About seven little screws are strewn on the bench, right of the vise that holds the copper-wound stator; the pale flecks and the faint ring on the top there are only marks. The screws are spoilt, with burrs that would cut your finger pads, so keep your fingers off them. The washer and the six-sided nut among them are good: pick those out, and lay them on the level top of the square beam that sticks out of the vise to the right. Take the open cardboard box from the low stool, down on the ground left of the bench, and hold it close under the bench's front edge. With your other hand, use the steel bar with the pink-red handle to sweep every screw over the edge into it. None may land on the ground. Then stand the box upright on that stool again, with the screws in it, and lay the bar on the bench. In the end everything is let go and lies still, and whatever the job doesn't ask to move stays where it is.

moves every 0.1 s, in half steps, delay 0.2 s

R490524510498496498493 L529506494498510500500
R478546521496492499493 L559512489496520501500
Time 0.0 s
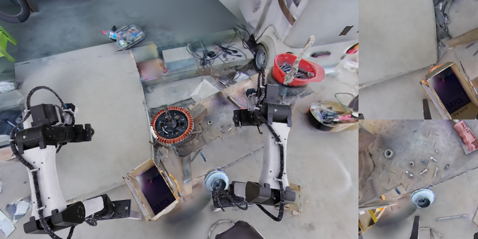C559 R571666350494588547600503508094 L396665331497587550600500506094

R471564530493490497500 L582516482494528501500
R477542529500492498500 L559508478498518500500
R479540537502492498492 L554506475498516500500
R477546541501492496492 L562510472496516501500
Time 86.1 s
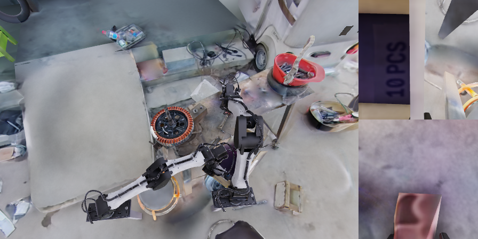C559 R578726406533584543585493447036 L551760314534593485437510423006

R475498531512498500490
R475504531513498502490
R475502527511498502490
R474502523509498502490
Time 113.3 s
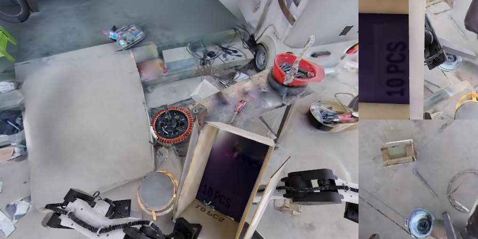C559 R677711264526596497455510411065 L517671244564569533474560424006

L442580517539478525495
L437592512541478525495
L444578525545478524495
L446584527548480525495
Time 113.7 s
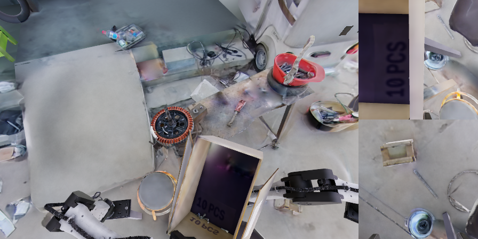C559 R677711264526596497455510411065 L512679235562573529475554420006

L448588528547478523495
L443606523550480527495
L448602537554480528495
L452608534556482528495
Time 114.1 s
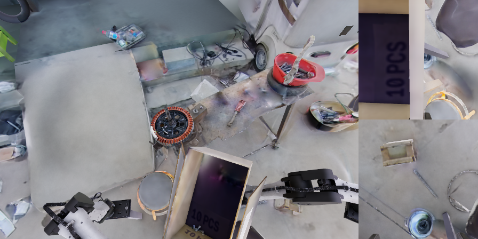C559 R677711264526596497455510411065 L508684227561575526478548415006

L453618533557482530495
L449634532557482532495
L449624542561486533495
L446626549559484533495
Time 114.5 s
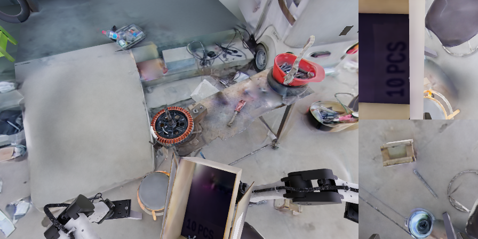C559 R677711264526596497455510411065 L505692219559577524481542411006

L444628556558482536495
L440640556556480536495
L440626569560486537495
L441610576564490538495
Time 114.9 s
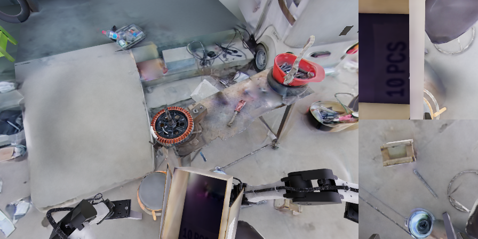C559 R677711264526596497455510411065 L503701213557579522486536408006

L439614583563488539495
L444600590566490536495
L441594595570494537495
L433614594567492542495
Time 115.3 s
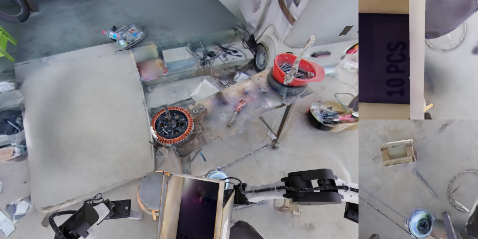C559 R677711264526596497455510411065 L502708210554582519490529405006

L433604596569494540495
L434598600571496541495
L434588602573498541495
L430606599569496542495
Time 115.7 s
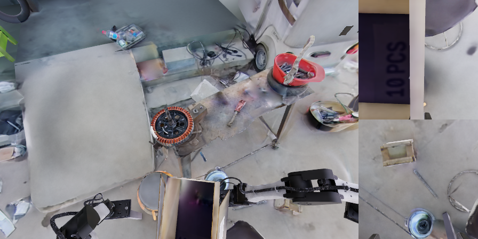C559 R677711264526596497455510411065 L501712208551584518492525404006

L430602601569496542495
L428600603571496543495
L431590605573498543495
L433580609575500541495
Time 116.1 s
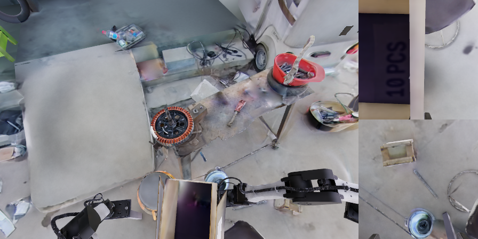C559 R677711264526596497455510411065 L500716207550585516494522403006

L434576611577502538495
L434576611577502540495
L434570611577502538495
L440556603570502533495
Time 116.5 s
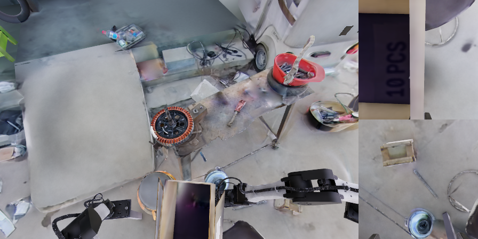C559 R677711264526596497455510411065 L500718207549586517494523403006

L437562596557496532495
L437568584543490530495
L436582571532484530495
L441568564528484527495
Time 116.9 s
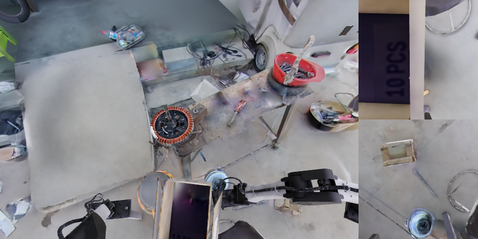C559 R677711264526596497455510411065 L497729210541587526492531405006

L439574555519482527495
L438580551516480528495
L436592549514478530495
L435582553518480531495
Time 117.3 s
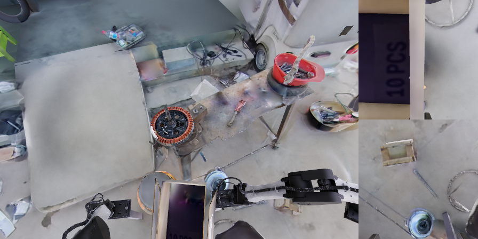C559 R677711264526596497455510411065 L495738210538589524495528404006

L430584558516478531495
L431586564516478530495
L430596569514476530495
L430584569516480531495
